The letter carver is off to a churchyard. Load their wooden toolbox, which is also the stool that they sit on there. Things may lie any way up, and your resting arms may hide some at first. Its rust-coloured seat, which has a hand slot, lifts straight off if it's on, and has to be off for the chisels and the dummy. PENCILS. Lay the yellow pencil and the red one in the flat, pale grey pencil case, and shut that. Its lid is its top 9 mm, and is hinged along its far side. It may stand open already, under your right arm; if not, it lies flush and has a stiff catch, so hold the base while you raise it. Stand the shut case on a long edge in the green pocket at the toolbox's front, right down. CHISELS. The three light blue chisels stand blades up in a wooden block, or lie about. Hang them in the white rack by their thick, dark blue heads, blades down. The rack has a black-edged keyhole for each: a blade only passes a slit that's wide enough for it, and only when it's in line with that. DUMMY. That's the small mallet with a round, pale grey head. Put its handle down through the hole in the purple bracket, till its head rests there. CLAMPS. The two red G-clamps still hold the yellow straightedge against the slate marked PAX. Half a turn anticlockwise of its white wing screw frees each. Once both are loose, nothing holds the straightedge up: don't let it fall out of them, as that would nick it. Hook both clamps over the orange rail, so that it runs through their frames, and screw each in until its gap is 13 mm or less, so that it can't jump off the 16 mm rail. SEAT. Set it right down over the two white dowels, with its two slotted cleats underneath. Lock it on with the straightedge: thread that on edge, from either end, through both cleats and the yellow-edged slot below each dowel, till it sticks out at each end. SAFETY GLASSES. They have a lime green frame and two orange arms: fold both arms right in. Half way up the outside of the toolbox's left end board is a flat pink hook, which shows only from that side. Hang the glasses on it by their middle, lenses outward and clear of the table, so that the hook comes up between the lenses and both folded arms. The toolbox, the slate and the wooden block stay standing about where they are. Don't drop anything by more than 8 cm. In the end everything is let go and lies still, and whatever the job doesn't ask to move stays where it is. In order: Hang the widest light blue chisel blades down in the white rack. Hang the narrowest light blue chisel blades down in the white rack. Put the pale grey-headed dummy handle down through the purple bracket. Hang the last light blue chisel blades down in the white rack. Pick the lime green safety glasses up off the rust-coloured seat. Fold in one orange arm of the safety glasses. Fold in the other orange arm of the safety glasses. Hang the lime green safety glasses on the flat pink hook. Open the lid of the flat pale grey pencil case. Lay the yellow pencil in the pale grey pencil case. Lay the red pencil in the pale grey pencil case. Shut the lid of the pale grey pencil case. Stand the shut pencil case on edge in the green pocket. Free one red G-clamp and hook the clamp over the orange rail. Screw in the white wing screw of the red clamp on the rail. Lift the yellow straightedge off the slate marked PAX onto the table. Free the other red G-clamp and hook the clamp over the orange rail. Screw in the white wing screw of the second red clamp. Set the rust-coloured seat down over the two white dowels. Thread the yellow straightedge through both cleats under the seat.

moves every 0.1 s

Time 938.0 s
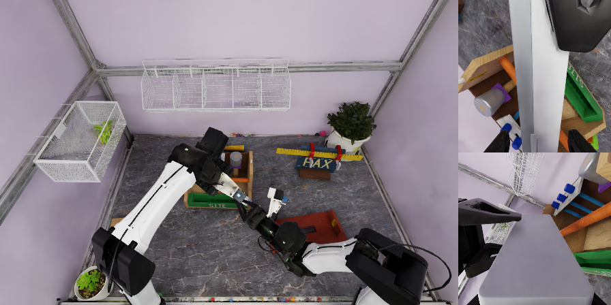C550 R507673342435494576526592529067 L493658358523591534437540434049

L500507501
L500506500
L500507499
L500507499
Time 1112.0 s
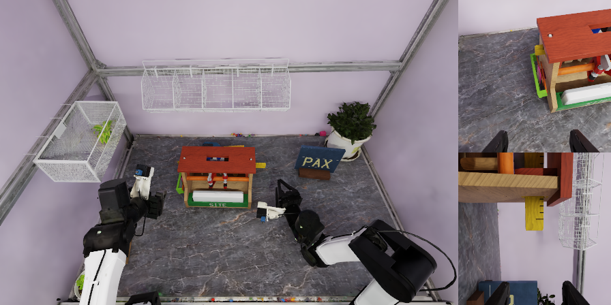C550 R544674362470497595502400497046 L437657347518561577597500477052

hold
hold
hold
hold
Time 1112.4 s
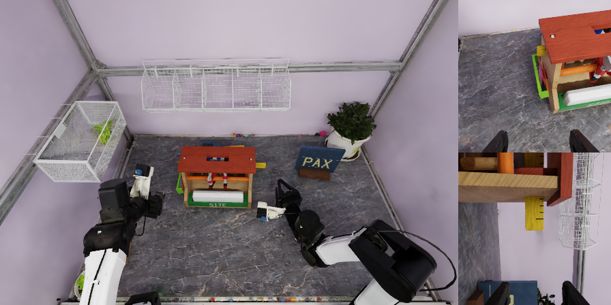C550 R544674362470497595502400497046 L437657347518560578597501478052

hold
hold
hold
hold
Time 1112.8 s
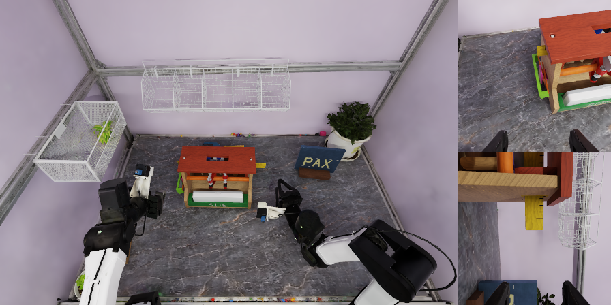C550 R544674362470497595502400497046 L437657347518560578597501478052

hold
hold
hold
hold
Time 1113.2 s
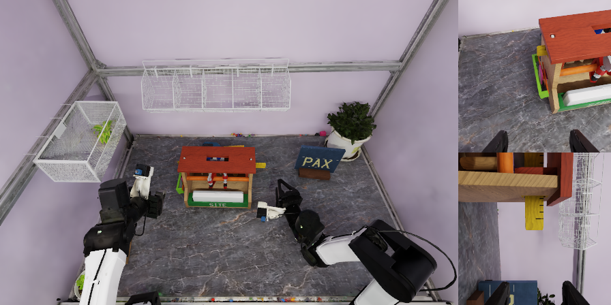C550 R544674362470497595502400497046 L437657347518560578597501478052

hold
hold
hold
hold
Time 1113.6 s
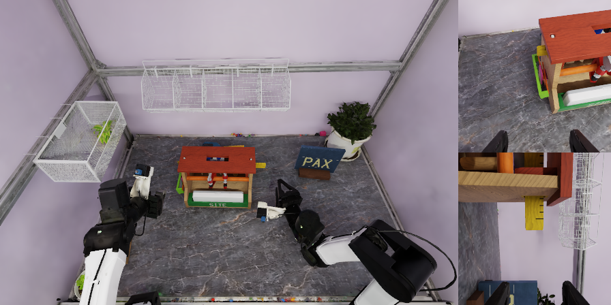C550 R544674362470497595502400497046 L437657347518560578597501478052

done
